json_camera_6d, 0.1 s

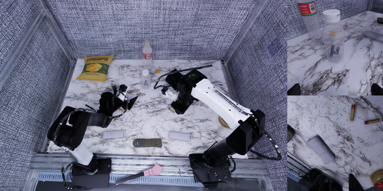R 184 71 767, 5 52 85, 68 -65 35, 34. L -82 -9 911, 60 -49 62, 77 58 -28, 90. Camera 882, -3 -51 -86
{"right": {"position": [0.184, 0.071, 0.767], "rotation": [-0.734, -0.558, 0.386, 0.677, -0.646, 0.352], "gripper": 0.034}, "left": {"position": [-0.082, -0.009, 0.911], "rotation": [0.222, -0.649, -0.728, 0.765, 0.579, -0.282], "gripper": 0.090}}

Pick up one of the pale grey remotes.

{"right": {"position": [0.173, 0.049, 0.806], "rotation": [-0.394, -0.784, 0.480, 0.918, -0.357, 0.172], "gripper": 0.034}, "left": {"position": [-0.108, 0.060, 0.891], "rotation": [0.406, -0.627, -0.665, 0.550, 0.749, -0.370], "gripper": 0.064}}
